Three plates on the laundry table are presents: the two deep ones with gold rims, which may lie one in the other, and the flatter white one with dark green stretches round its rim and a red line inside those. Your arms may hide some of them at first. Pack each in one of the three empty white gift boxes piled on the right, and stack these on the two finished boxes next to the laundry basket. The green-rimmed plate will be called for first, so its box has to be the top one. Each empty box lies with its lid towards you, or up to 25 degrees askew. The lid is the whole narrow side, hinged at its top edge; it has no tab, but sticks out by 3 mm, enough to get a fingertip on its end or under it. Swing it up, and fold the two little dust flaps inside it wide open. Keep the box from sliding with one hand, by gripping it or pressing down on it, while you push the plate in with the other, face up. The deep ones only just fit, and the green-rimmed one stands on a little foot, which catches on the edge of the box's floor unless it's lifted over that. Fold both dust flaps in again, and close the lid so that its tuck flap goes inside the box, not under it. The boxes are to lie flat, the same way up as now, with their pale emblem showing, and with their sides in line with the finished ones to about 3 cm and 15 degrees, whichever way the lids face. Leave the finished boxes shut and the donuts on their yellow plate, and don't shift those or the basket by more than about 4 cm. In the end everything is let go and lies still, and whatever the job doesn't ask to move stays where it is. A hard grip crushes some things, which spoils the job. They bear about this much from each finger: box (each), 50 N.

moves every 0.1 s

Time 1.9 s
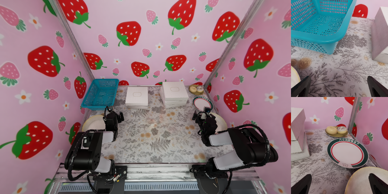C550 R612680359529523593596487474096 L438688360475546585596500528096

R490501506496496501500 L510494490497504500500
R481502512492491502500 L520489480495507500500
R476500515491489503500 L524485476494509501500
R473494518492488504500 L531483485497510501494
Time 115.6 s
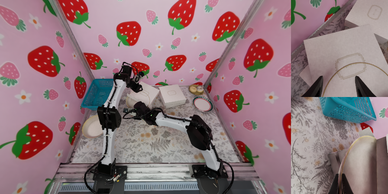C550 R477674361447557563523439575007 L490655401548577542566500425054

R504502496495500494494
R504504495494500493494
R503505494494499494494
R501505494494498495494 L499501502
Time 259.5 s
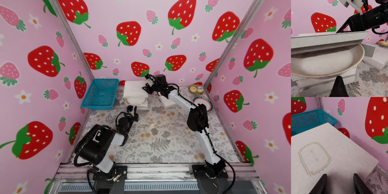C550 R498657407427542555559498580045 L484666363531502595595499469000

R502509498497500498500 L498497525509500498500
R502509498497501498500 L498498525508500499500
R502508498497500498500 L496498523505500499500
R502509498497500498500 L496500523503500500500
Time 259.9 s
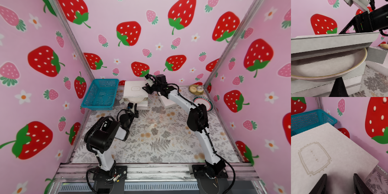C550 R498657407427542555559498580045 L484667371531498595595499469000

R502509498497500498500 L496499521
R502509498497500498500 L497500520
R502509498497500498500 L497501519
R502509497497500498500 L497502517
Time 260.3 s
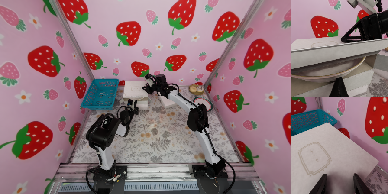C550 R498657407427542555559498580045 L484666377531496595595499469000

R502509497497500498500 L497503513
R502509498497500498500 L497503511
R502509498497500498500 L497502510501499501500
R502509497497500498500 L497502512
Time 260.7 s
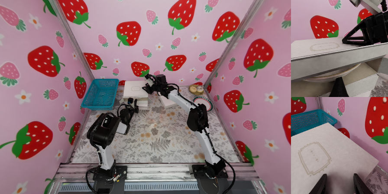C550 R498657407427542555559498580045 L484665380531496595595499468000

R502509497497500498500 L496502509
R502509497497500498500 L496502509
R502509497497500498500 L495501509501498500500
R502509497497500498500 L496501509
